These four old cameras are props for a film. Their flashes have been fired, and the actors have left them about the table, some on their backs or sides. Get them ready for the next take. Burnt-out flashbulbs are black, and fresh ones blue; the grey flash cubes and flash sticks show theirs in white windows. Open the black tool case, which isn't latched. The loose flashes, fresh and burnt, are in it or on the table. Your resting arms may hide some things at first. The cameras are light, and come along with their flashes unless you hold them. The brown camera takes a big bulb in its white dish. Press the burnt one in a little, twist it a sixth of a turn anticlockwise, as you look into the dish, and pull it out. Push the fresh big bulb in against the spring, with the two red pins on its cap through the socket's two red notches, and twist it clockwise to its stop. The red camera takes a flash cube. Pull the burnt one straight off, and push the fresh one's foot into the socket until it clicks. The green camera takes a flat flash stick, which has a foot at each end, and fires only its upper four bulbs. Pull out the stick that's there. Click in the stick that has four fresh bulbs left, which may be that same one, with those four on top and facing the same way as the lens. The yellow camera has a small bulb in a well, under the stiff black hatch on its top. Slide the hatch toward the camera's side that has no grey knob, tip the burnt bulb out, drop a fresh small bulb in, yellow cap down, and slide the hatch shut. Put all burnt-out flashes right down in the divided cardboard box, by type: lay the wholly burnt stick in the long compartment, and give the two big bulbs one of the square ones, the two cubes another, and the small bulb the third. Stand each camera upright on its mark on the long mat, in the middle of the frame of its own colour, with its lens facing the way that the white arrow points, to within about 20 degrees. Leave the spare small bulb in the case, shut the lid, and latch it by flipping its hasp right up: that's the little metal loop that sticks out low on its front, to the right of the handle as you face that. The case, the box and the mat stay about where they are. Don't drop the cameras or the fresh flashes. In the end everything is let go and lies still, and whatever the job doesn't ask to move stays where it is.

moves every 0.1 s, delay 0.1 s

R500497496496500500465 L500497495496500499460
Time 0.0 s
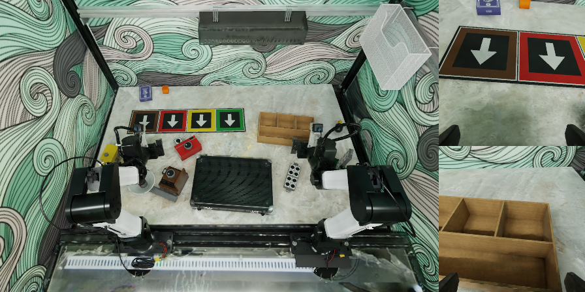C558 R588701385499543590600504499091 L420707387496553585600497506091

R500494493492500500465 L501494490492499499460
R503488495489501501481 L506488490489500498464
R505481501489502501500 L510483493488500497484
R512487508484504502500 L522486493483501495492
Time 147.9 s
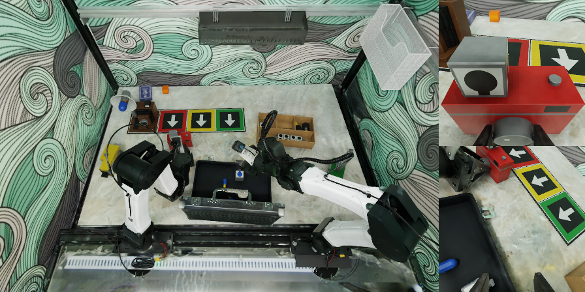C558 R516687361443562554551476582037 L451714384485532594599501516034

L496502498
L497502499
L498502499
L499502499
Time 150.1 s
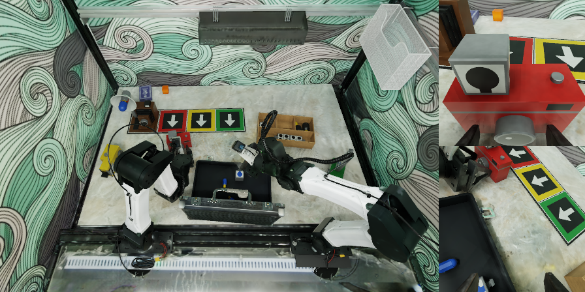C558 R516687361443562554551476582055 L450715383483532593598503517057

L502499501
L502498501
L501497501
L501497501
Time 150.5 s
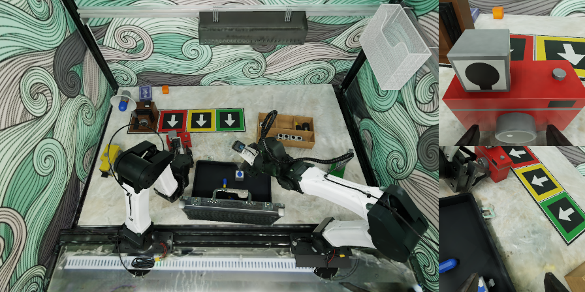C558 R516687361443562554551476582055 L450715383483533593598503517057

L501497498501500499500
L501496495
R498501497498498500500 L501495489
R496502493497496500500 L501495484500499501500
R483495503494490502500 L500498478497499503500
R470487514492485505500 L498503475493499505500
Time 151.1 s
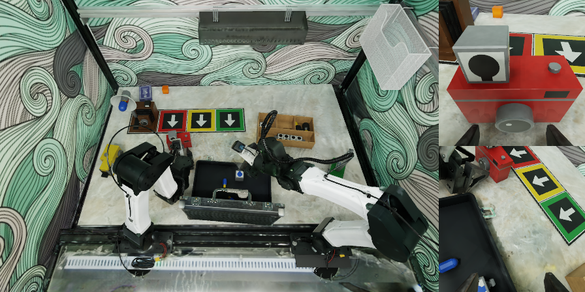C558 R515687361442563553550476583055 L451715380483533593599503517057

R455475532492479512500 L496496475492499504500
R449469539493475517500 L497488477491500503500
R448476539494471521500 L496484482490499501500
R449484536494468523500 L495489485487499501500
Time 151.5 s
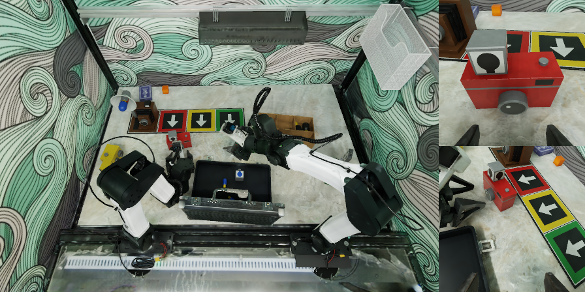C558 R504681373431559542541485590055 L452711375484536592599505515057

R450499530493467521500 L492499487483498501500
R449507527493467520500 L491502490480498500500
R444516520494469517500 L487501490478497497500
R440522514494472515500 L482500490477495495500
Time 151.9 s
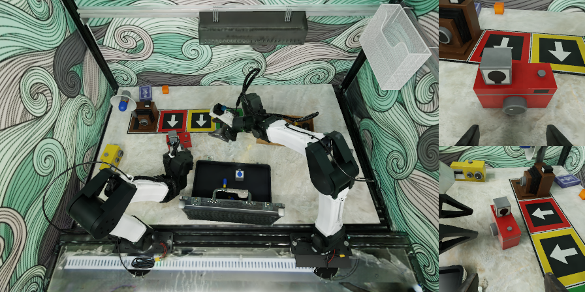C558 R486683391412544514515498599055 L451703373483546587598503517057

R440527505494475512500 L479498486476493492500
R440530498495477510500 L479497482475493491500
R447529488495481508500 L478493477474491488500
R456528485495484506500 L478490474474489486500
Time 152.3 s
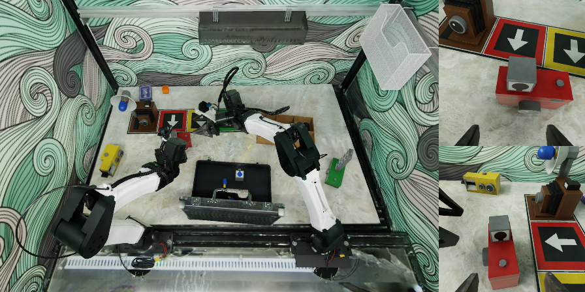C558 R469692399406535496496502600055 L445699373481559578597499524057

R475519486495489503500 L480485474474485481500
R489508492496493502500 L482483474474482478500
R498501493496496501500 L484482482473477474500
R499501493496497501500 L486483490473474471500
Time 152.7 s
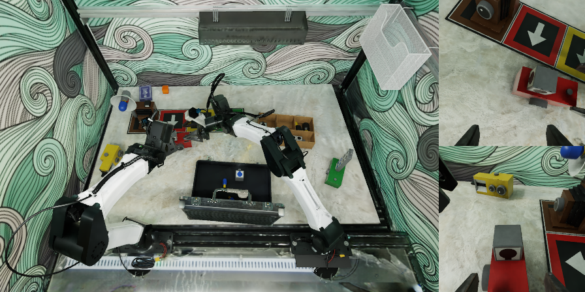C558 R457698396406530484484502599055 L437689371483578561589486543057

R500503494496497500500 L488493497471471469500
R500503494497498500500 L491499499471470467500
R500503495497498500500 L493503497471469466500
R500504497 L495503495472468465500
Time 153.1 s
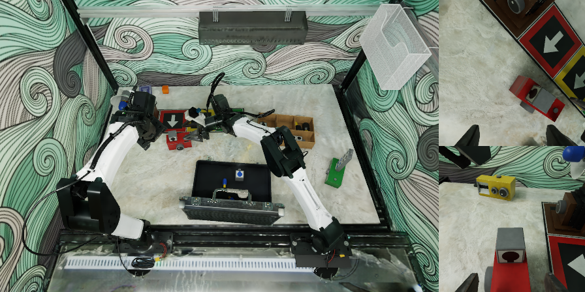C558 R457698395406529483483503598055 L431683376493592539565475571057

R501504498 L497502492474468465500
R501504499 L499500491476468464500
R500505499 L503503495479469464500
R500505500 L505505501482470465500
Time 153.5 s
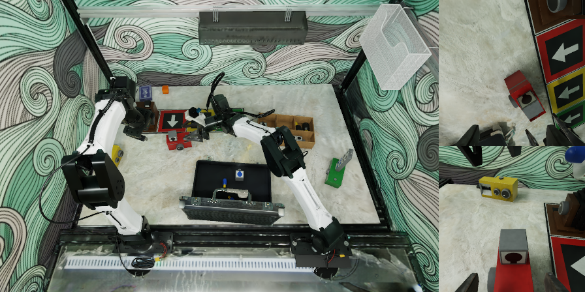C558 R457698395406529481482504598055 L427683379514597521529476593057

R500505500 L512520510484473468500
R500503500 L518532517486476470500
L526548517487482475500
L530558517489486480500
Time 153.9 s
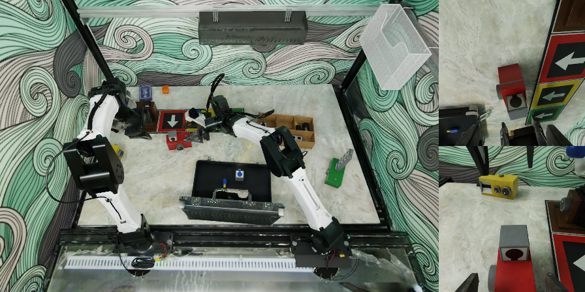C558 R457699395406529481482506598055 L429689383536592514497486599057

L530557508489490485500
L528551503489494488500
L521529500493497492500
L513514499496498494500
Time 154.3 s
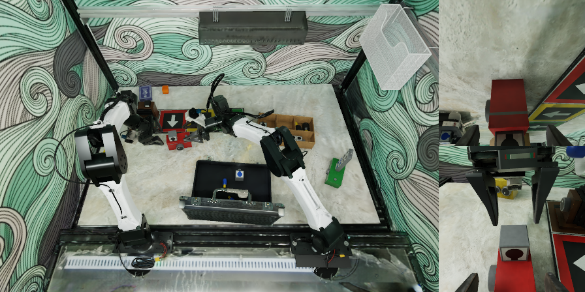C558 R457699395406529481482506598055 L436706386546589509486497599057

L508505496497499495500
L507504494497499496500
L507504492496500496500
L507504491495500496500
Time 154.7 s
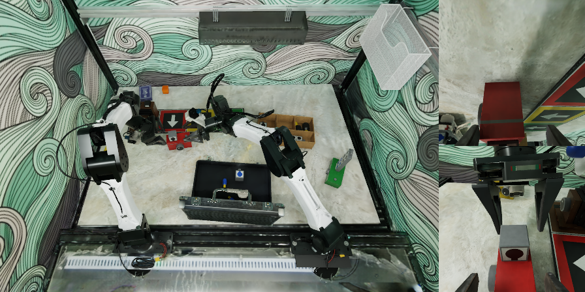C558 R457699395406529481482506598055 L437708387547588510485497599057

L506503492496500497500
L505503493496500497500
L504503493497500498500
L503502495
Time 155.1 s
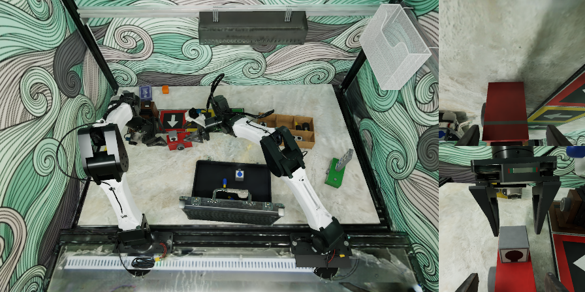C558 R457699395406529481482506598055 L438708386549587509484499599057

L501502497
hold
hold
hold
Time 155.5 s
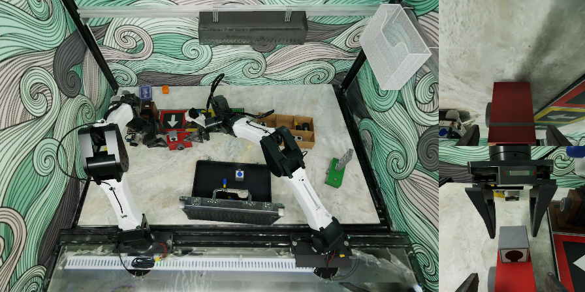C558 R457699395406529481482506598055 L439709385550586507485501599057

R497500501 L501502503501499501500
R494500500500500499500 L503505505502498501500
R490501500 L506510505
R486505499499498499500 L508514505502498501500
R483512497 L507513506
R482517495497498498500 L505512506502499501500
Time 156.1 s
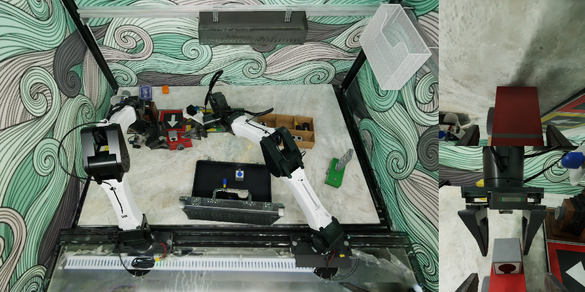C558 R455696396406528482482502598055 L441712384550586506484502599057

R483519493497499498500 L503510506
R483516493497499498500 L501509506
R484513494 L500506505
R486511496 L499503505
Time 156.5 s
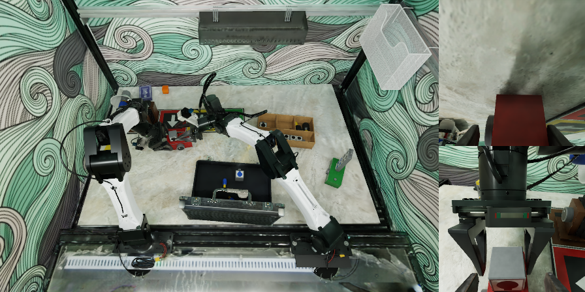C558 R449699395406529480480504598055 L443715384550586506483503599057

R490511496 L499502505
R493511497 L499502504
R496511497 L499502504
R497510497 L498502504
